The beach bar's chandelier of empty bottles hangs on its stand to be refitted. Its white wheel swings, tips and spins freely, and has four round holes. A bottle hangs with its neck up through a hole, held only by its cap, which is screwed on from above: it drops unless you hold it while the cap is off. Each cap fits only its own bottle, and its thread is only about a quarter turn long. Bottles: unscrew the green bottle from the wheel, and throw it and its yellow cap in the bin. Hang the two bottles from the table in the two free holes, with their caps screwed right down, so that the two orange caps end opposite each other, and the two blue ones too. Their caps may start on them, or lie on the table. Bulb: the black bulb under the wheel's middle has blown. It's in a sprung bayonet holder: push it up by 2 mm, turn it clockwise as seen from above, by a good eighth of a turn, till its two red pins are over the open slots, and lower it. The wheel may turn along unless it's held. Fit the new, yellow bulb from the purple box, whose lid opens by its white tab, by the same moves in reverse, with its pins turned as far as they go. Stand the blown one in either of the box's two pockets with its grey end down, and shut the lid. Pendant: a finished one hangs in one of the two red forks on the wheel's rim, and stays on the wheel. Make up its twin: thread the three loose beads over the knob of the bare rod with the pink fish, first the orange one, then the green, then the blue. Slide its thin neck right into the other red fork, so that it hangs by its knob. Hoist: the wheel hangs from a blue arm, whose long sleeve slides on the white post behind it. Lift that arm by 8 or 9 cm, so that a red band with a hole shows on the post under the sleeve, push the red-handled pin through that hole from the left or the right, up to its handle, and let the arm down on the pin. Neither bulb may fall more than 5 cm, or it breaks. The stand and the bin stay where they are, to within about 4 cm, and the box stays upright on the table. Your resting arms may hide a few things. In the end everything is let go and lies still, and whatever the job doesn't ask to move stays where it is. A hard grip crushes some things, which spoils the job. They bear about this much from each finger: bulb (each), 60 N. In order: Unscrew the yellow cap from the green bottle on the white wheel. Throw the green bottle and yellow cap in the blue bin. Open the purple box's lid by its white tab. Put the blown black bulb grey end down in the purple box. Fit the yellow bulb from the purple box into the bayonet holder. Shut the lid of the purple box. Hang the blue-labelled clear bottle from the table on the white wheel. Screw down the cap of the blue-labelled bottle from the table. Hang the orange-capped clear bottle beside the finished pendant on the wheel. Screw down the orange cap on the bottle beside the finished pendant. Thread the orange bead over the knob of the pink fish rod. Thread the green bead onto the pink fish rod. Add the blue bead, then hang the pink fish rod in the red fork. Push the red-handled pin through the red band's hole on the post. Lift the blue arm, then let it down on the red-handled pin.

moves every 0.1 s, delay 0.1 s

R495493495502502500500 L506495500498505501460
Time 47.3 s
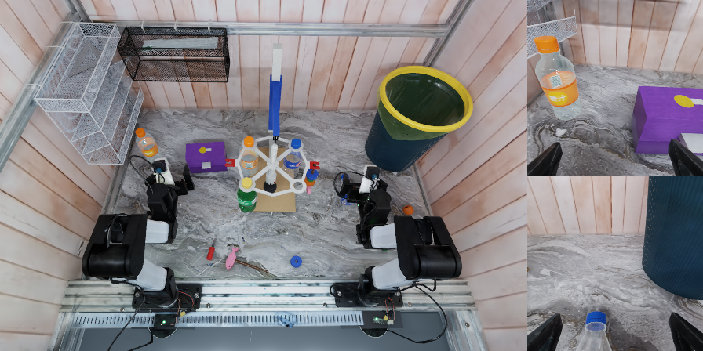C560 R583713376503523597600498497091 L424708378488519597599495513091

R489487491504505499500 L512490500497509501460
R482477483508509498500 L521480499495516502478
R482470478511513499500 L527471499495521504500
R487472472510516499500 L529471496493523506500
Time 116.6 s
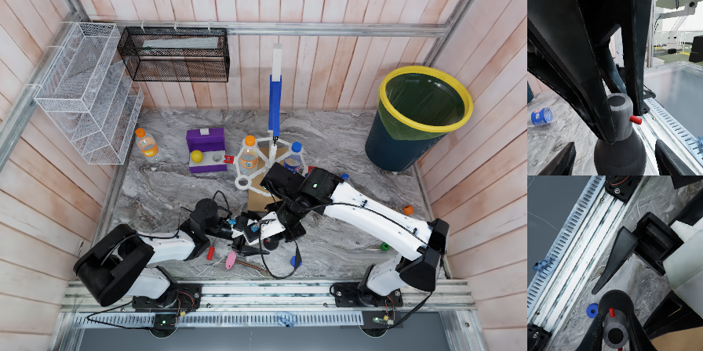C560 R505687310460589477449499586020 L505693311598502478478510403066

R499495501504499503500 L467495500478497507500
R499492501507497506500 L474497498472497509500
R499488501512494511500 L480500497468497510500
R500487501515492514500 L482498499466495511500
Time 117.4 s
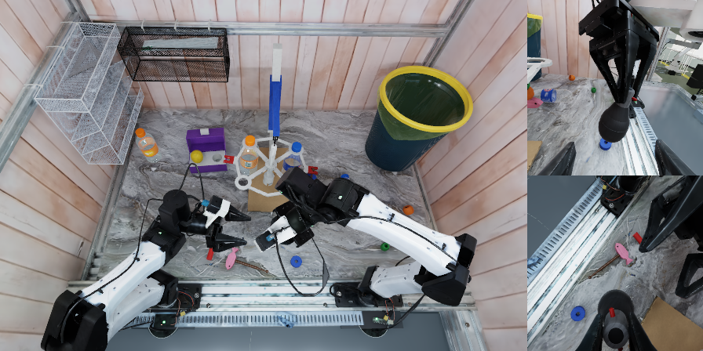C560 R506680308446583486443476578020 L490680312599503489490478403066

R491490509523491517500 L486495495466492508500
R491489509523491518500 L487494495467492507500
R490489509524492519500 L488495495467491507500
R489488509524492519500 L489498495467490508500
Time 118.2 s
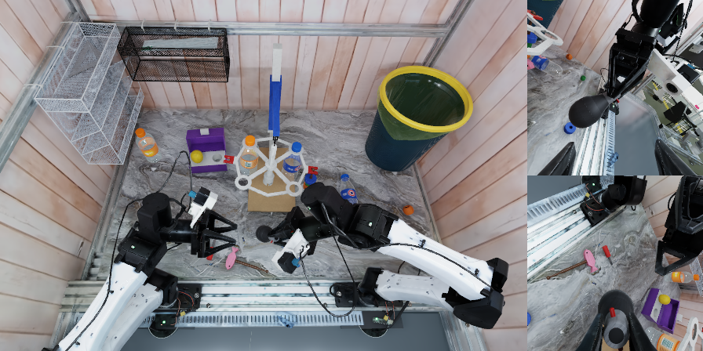C560 R505676308423564499444434550020 L483670306600509499505435424066

R486483510525494522500 L493499497469489507500
R486481509524494523500 L494498497469489507500
R486478508524493523500 L495498498470490507500
R486476507524493524500 L496498498470490507500
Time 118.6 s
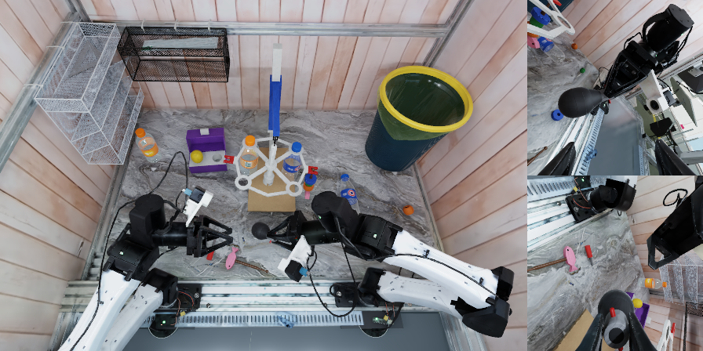C560 R504676308414551504452418531020 L481666305599514505514419443066

R487475506524493525500 L497497499470491507500
R488474506524493525500 L499497501470491507500
R490471505524493526500 L501497506470491507500
R491469504524492526500 L502498508469492507500
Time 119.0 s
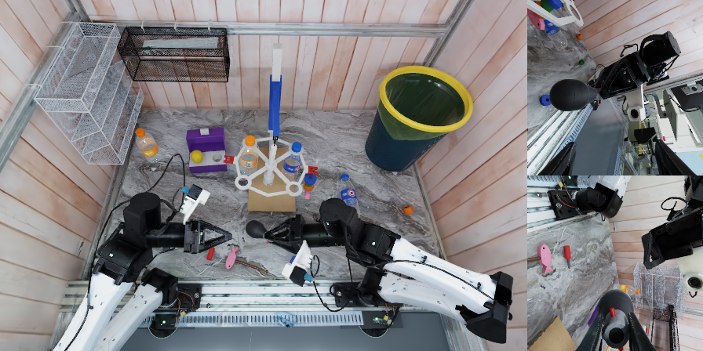C560 R502675308406535503465407512020 L481661304598519507520409463066

R494468502524492526500 L504497511470492507500
R495468501524492526500 L505497512471493506500
R497470500520494522500 L504501509477494505500
R499471500518495520500 L504502509480495505500
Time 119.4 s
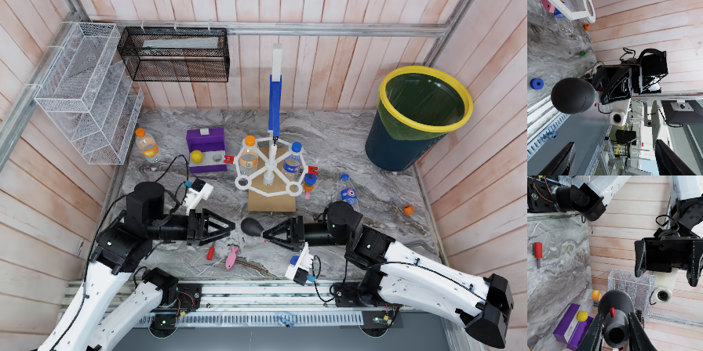C560 R500672307402518499482402493020 L483657306597525507525404488066

R500473500516496518500 L504502507483496504500
R500477501515496516500 L504499508484496504500
R500480501513497514500 L504500508485496504500
R500483502510498511500 L502502506489497503500
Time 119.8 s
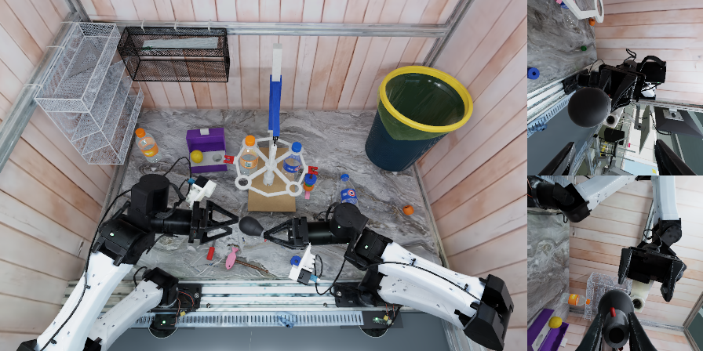C560 R500667306400506494495402481020 L484656309596527505527404502066

R501485502510499511500 L502502506489497503500
R501486502510499511500 L502502506488497503500
R501489502510499511500 L503500507488497503500
R501490503508500509500 L502502505491498503500
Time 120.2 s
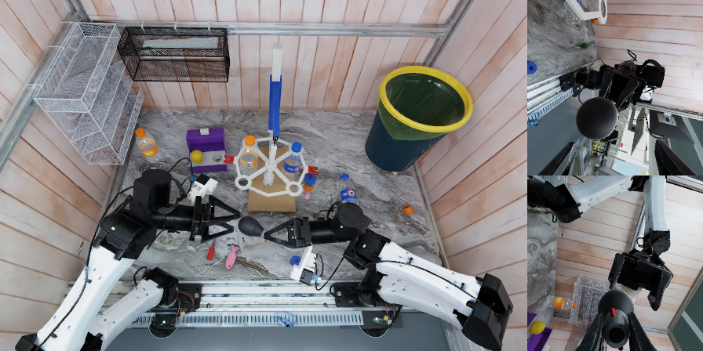C560 R500665305401500489503403475020 L485655310596529505528405510066

R501490504506501508500 L501504503493498503500
R501490505505502507500 L500505501495498503500
R500492506504503506500 L499505501496498502500
R500495506503504504500 L499505502496499502500
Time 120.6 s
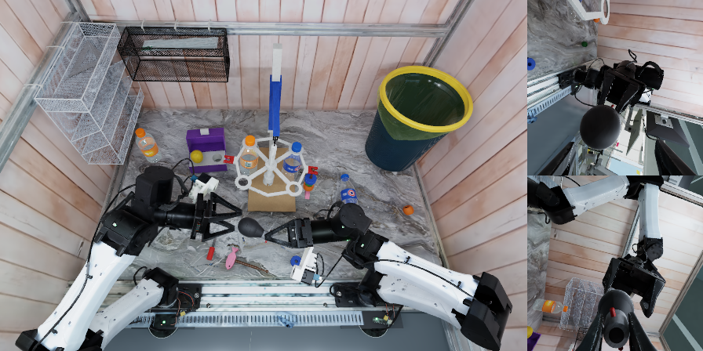C560 R501663304401496486508404472020 L486654311595530504529405514066

R500495506502504504500 L499504502497499502500
R500495505502504503500 L499504502497499502500
R500496505501503502500 L500503502
R500497504 L500502501
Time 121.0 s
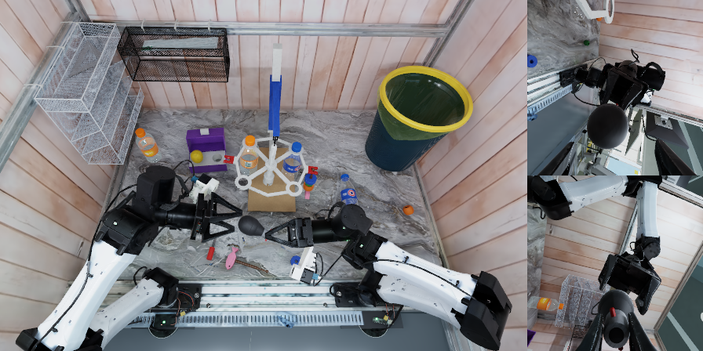C560 R501662305401494487510405469020 L486655311595531503530406517066

R500499502
hold
hold
hold
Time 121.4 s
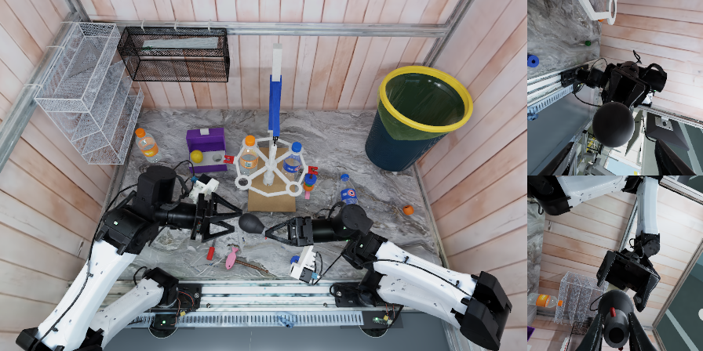C560 R501662306401493489510405469020 L486655311595532504531406517066

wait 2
L507502500
L513504500
L517506501
L512507504
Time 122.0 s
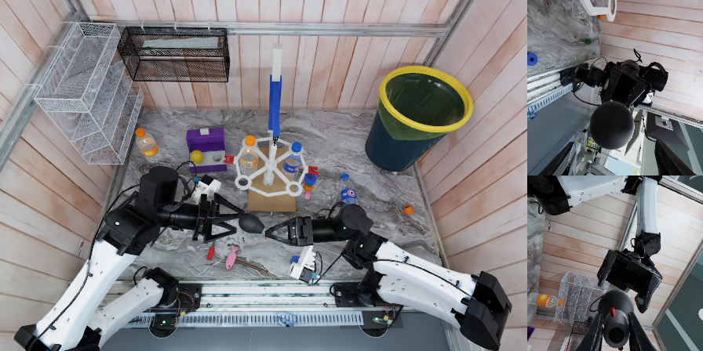C560 R501662306401493489510405469020 L488655310595532502531407518066

L510508507
L510507507
L511508505
L511509504
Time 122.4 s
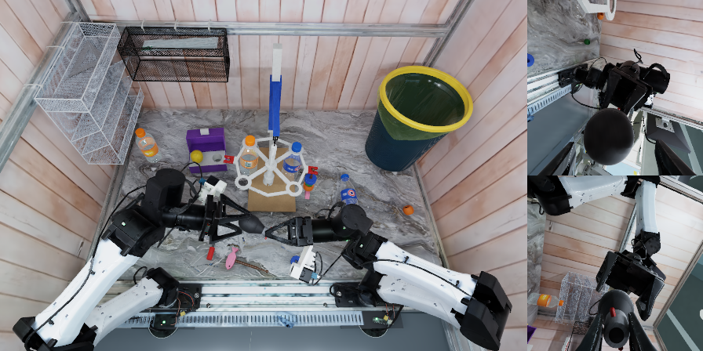C560 R501662306401493489510405469020 L491656310595532503531407518066

L511508504
L511507504
L508506505
L505505505
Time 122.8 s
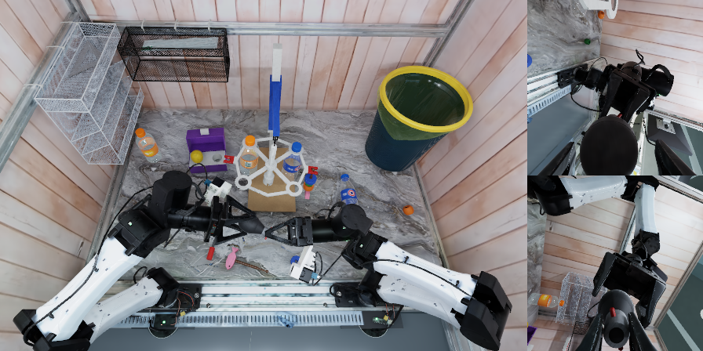C560 R501662306401494489510405469020 L494658310595532503531407518066

L503504504
L502504502
L502505501
L502505501502500500494
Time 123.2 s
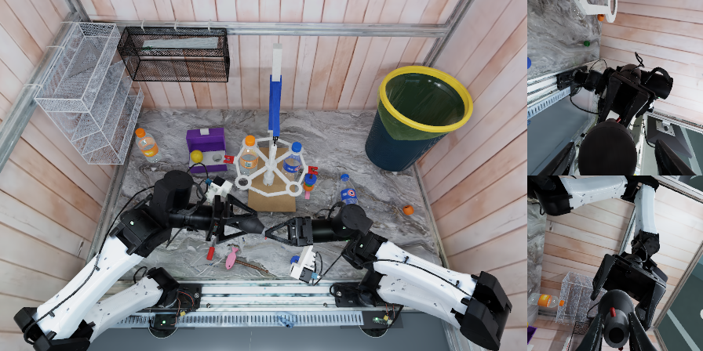C560 R501662306401493489510405469020 L494658311595532504531407518066

L502503501501500500494
L501500501502500499488
L500500500501500499488
L500500500501500500488
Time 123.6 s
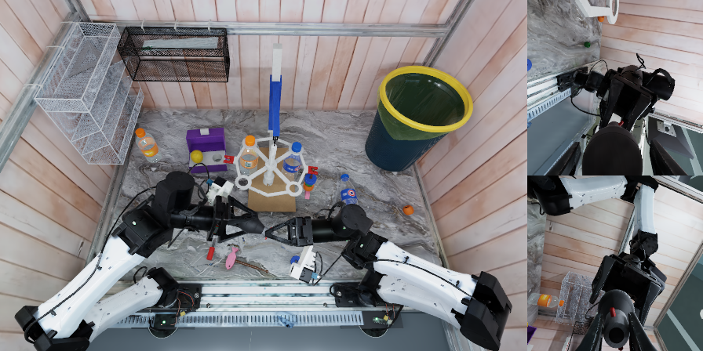C560 R501662306401493489510405469020 L495659311595532504531407518054

L500500500500500500488
L500499500500500500488
L500499499500500500488
L500499499500500500494
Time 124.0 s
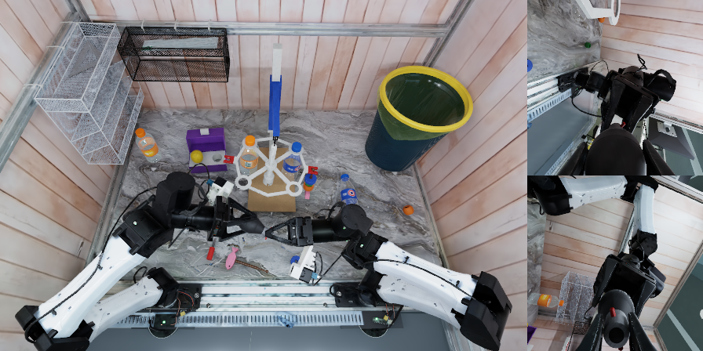C560 R501662306401493489510405469020 L495659312595532504531407518044

L500499499500500500494
L500499500500500500494
L500499500500500500504
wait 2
R500499500500500500522
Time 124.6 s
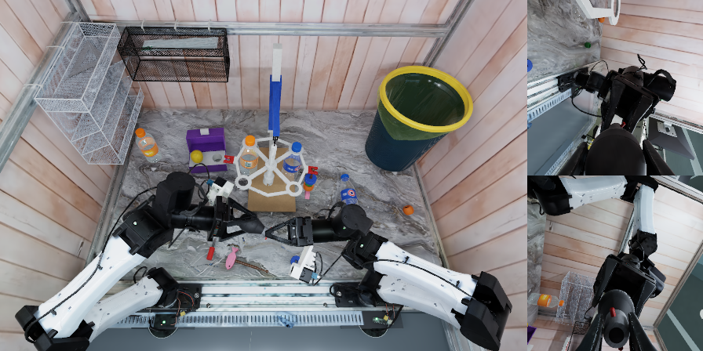C560 R501662306401493489510405469020 L495659312595532504531407518044

R500499500500500500522
R500500500500500500515
R500504500
R500504500
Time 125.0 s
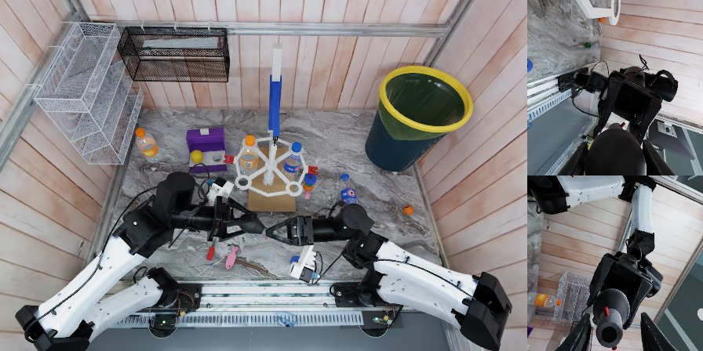C560 R501661306401492489511406469041 L495659312595532504531407518044

R500504500
R502504501
R503505501
R505505501
R507506501
R508507501 L493497512503497502500
R509510501 L486494524506493505500
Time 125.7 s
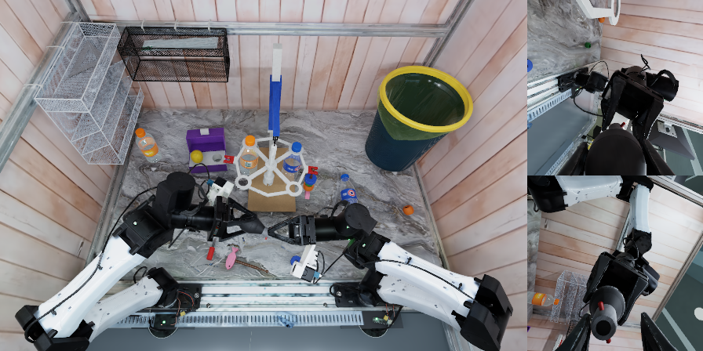C560 R502660306401491489512406468041 L495659312595532504531407518044

R508512501498500497500 L479494535508491508500
R508513500498499497500 L475499538509491510500
R506514500497499497500 L475504535508492511500
R506516501497499496500 L473507530508494512500
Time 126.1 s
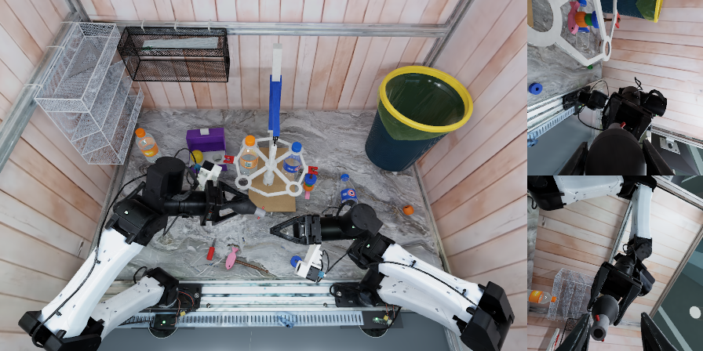C560 R505659306401490489513407466041 L489655323591537519534407514044

R506515501497500496500 L471508528508495513500
R506514501497500496500 L469508529509495514500
R506514501497500497500 L467510527509497515500
R505516502496500496500 L466514526508498516500
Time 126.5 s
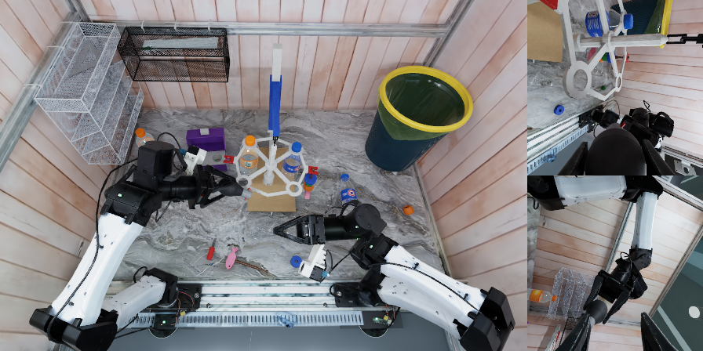C560 R507658306401490489513407466041 L480656335584545530544411511044

R505517502496500496500 L465517525507499517500
R504514501497500496500 L476515514504501513500
R504514501497500497500 L477517514504502514500
R503515501496500496500 L474518515504503515500
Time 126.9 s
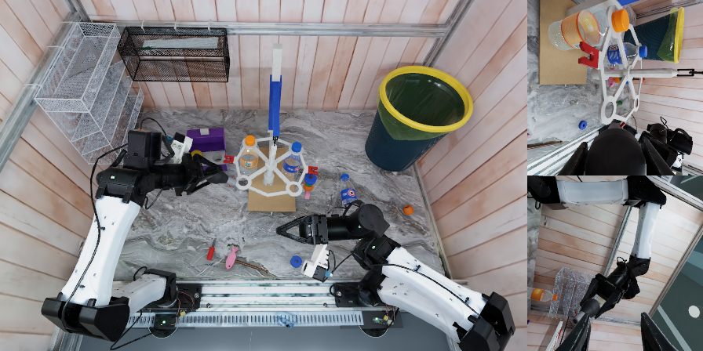C560 R509659306401490489513407466041 L470659344576554537555417508044

R504515502496500496500 L468521523505502517500
R504514502497500496500 L467526525504504519500
R504515502496500497500 L469529523503506519500
R503516502496500496500 L472528521502507519500
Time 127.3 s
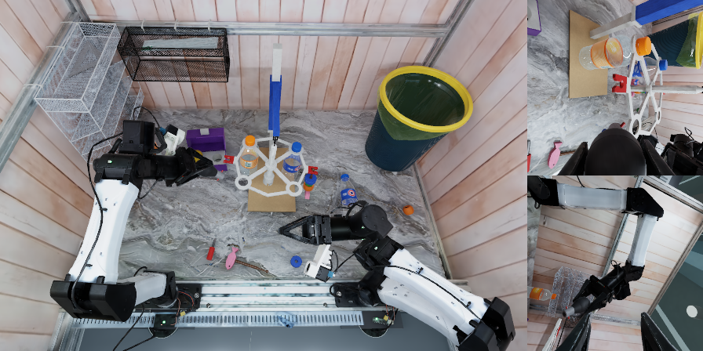C560 R510658306401490489513407465041 L461665354566564539569427503044

R502515502496500497500 L474530521502508519500
R501512502497500497500 L476531522502509519500
R500512502497500497500 L478530521501508518500
R500512502497500497500 L480532523501508518500
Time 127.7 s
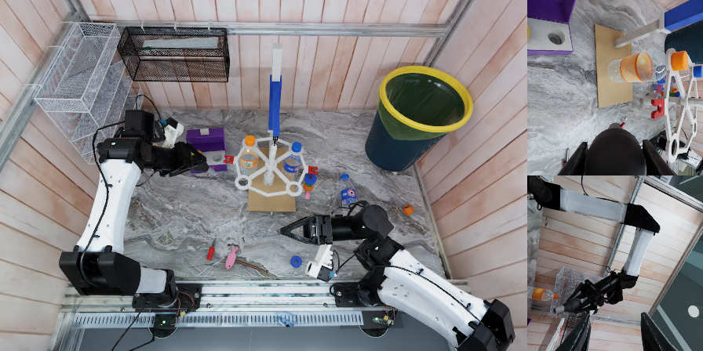C560 R511659306401490488513407466041 L455672361558573537579438497044

R500512502497500497500 L483533525501508519500
R500511502497500497500 L485531526501508518500
R499509501498500498500 L489532530502507518500
R499506501 L492531532503507518500
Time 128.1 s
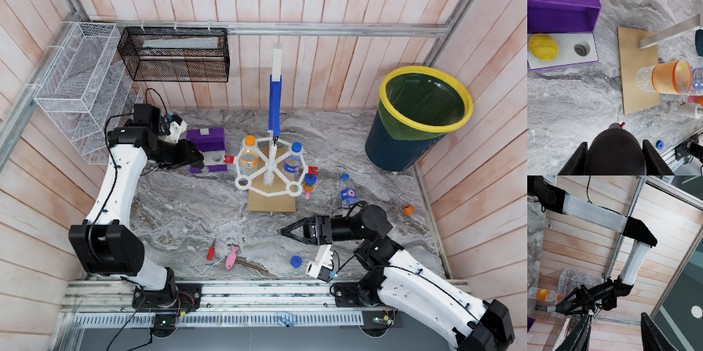C560 R511661306401492489512406467041 L450682369547581534587452492044

R499503501 L496531532503507518500
L499531535504507518500
L501531536505506518500
L503531537505505518500
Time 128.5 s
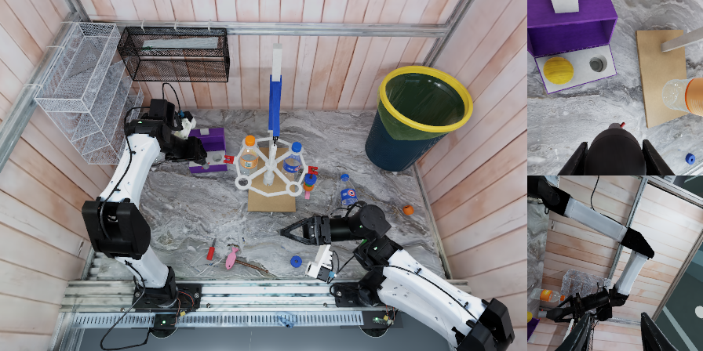C560 R511663307401493489511406469041 L450691379536587532593467485044

L501521526504503514500
L503520527505502513500
L505518526506501512500
L508520528506501512500
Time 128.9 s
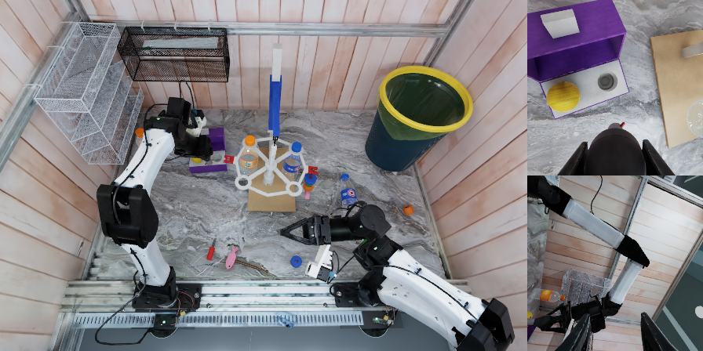C560 R511663307401493489511406469041 L452698387526590535596480481044

L508521526505501511500
L503515518503500509500
L501511516503499507500
L501508514503499506500
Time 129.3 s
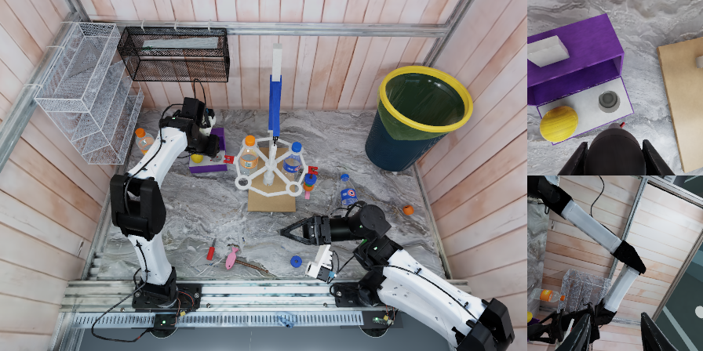C560 R511663307401493489511406469041 L456704394519591538597489478044

L502509513503499506500
L503511511502499506500
L502511509501499505500
L502510510501499505500
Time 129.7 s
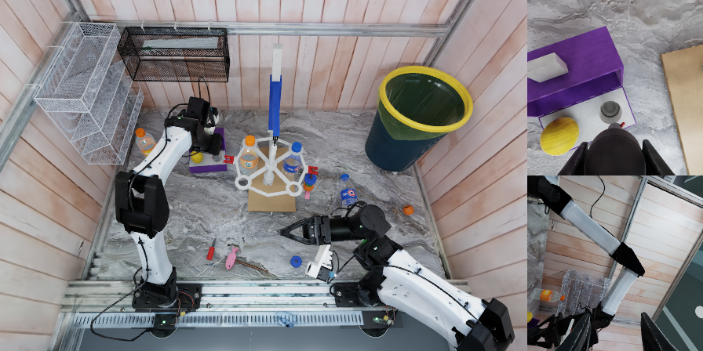C560 R511663307401493489511406469041 L457706397516590540597494477044

L501509510501499505500
L502509509501499505500
L501508506501499504500
L499507503
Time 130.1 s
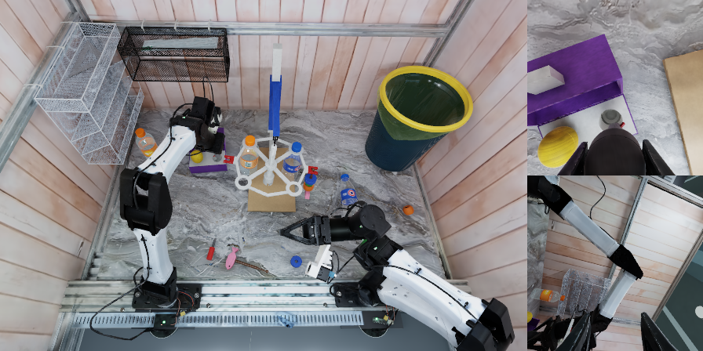C560 R511663307401493489511406469041 L459707400513590542597497476044

L498506502
L498506501
L498507500
L498507500
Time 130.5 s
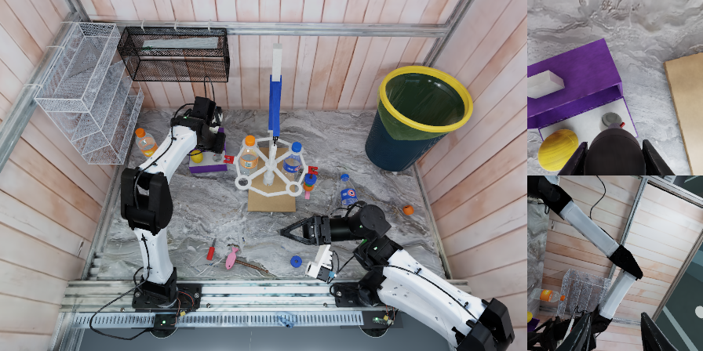C560 R511663307401493489511406469041 L459707400512590543597498477044

L498507500
L499507499
L499505498
L500503498
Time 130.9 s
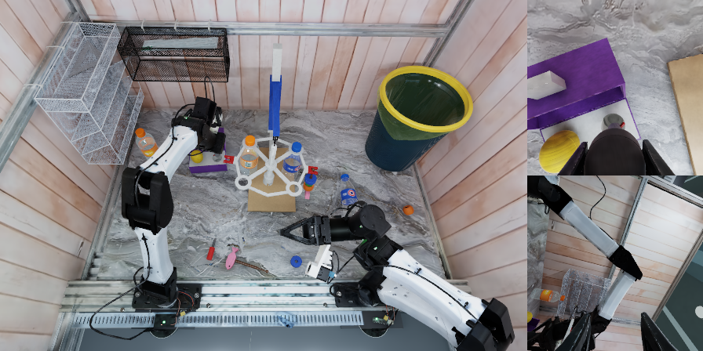C560 R511663307401493489511406469041 L458708401511590543597499477044

L500502498
L500503498
L500503498
L499502498
hold
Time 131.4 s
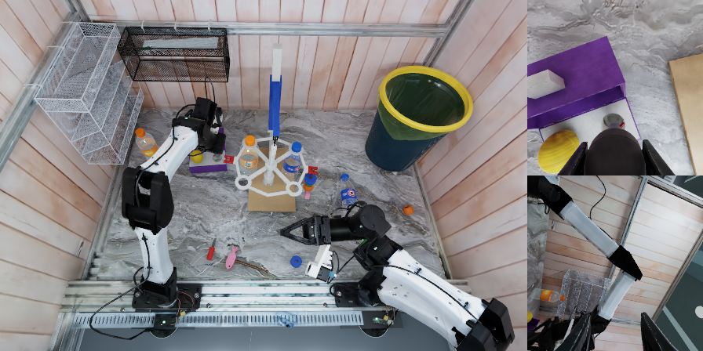C560 R511663307401493489511406469041 L458708401510590543597499478044

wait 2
L499503500
L498506500
L498507501
L498507502
L498507503
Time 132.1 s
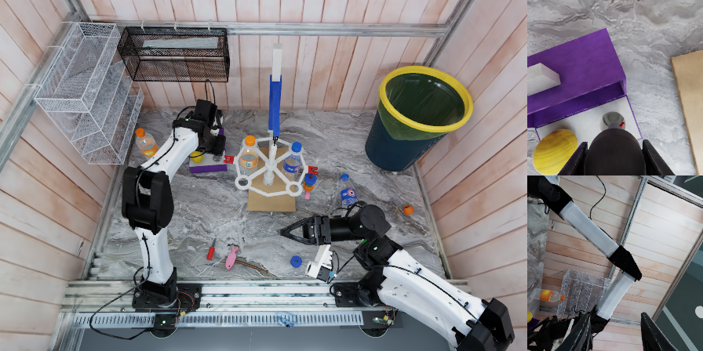C560 R511663307401493489511406469041 L458710400510590542597499478044

L499506503
L499507502
L499507503
L499508503
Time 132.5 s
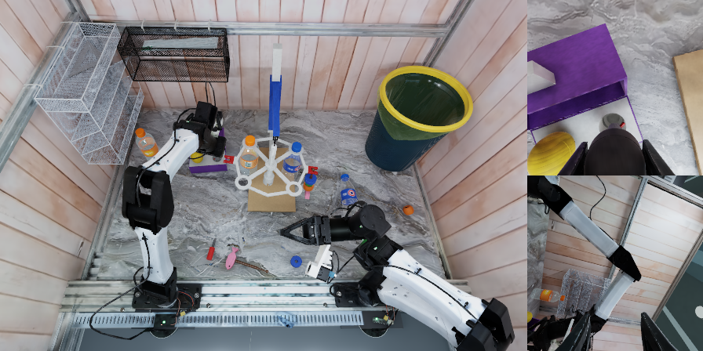C560 R511663307401493489511406469041 L458712400510590542597499478044

L499509503
L500509503
L500510502
L499508503
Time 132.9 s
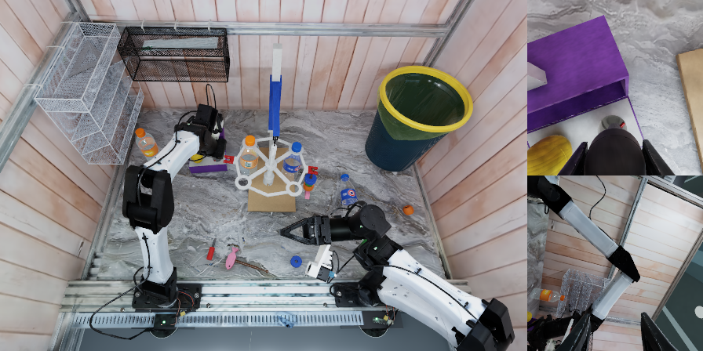C560 R511662307401493489511406468041 L458715400510590542597499478044

L499508503
L499508503
L500507503
L500508503
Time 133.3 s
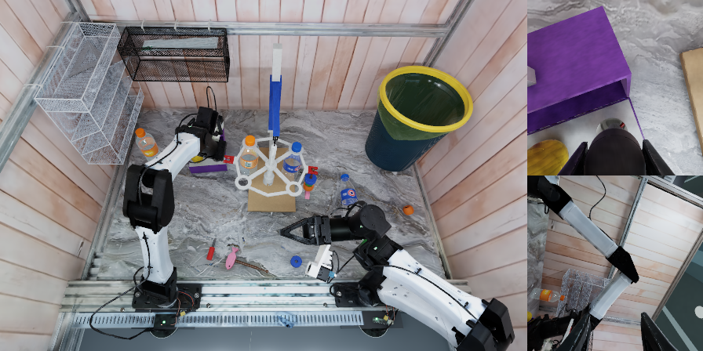C560 R511662307401493489511406468041 L458718400510590542597499478044

L500508503
L499508502
L499508502
L499509503
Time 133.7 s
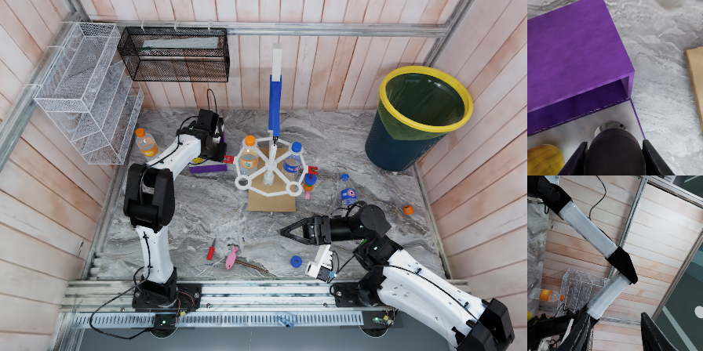C560 R511662307401493489511406468041 L458720400510590542597500478044

L500509502
L500507501
L500505500
L499504500
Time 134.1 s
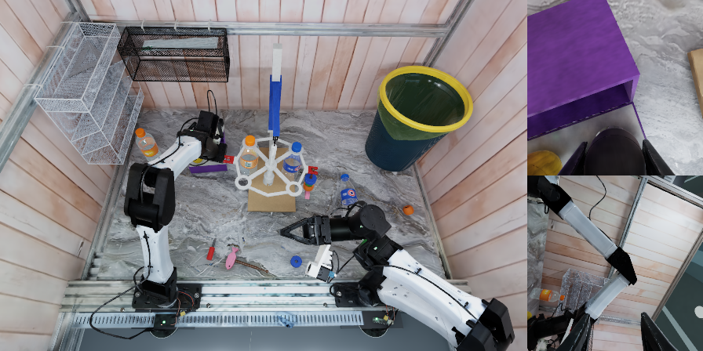C560 R511662307401493489511406468041 L458722400510590543597500478044

L499503500
L499504500
L500503500
L500502499
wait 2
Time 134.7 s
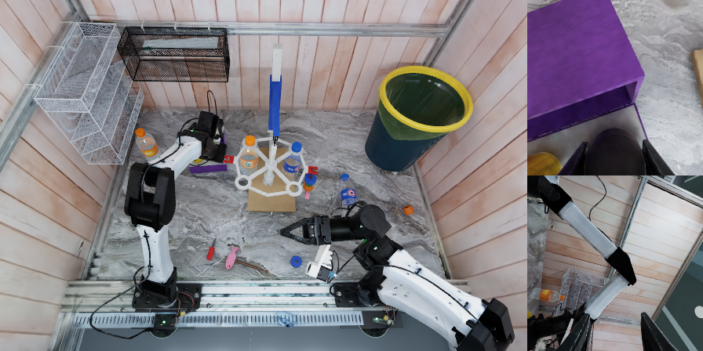C560 R511662307401493489511406468041 L458722401509590543598500478044

hold
L500501499499501499514
L500501499499501499513
L500501499499500500509
hold
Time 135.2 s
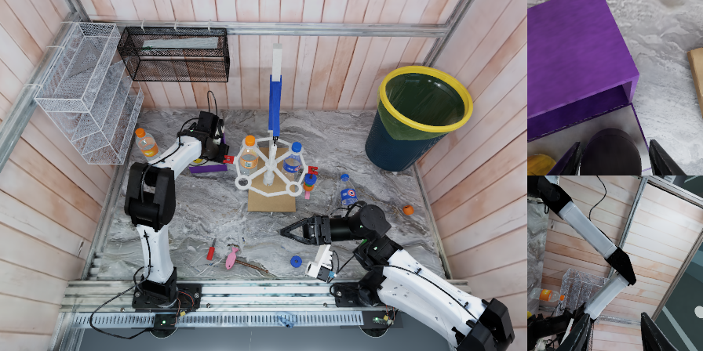C560 R511662307401493489511406468041 L458723400511590542597499477056

L497499500
L497499500
L498485500
L498472500
L493459501501500500506
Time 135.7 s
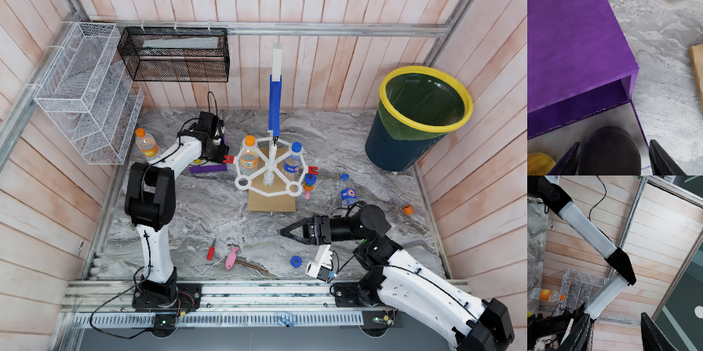C560 R511662307401493489511406468041 L458722400511591540597499477056

L488452501503500500506
L473463497
L463472493502501500500
L458477493503502500500
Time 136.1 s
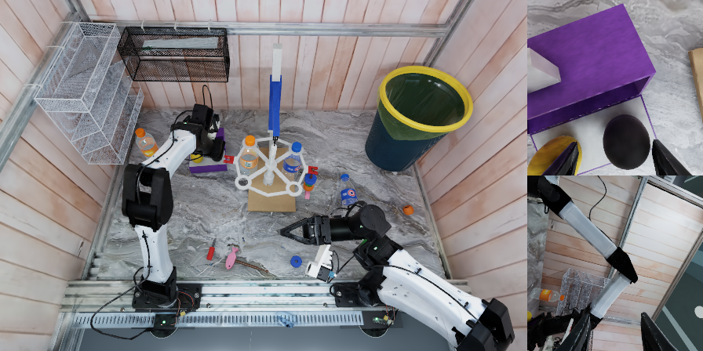C560 R511662307401493489511406468041 L454716400511591539597498478062

L458490492503502501500
L461500492502502502500
L477502494502502502500
L494501500504504501500
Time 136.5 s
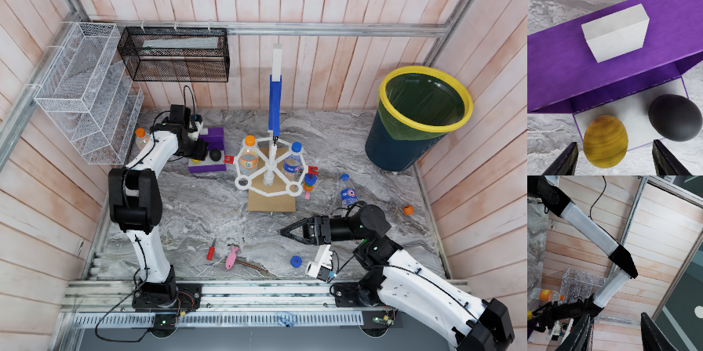C560 R511662307401493489511406468041 L439717397510592538598498479062

L503499506507504500500
L505502506506503499500
L505498506506502499500
L506497507506502499500
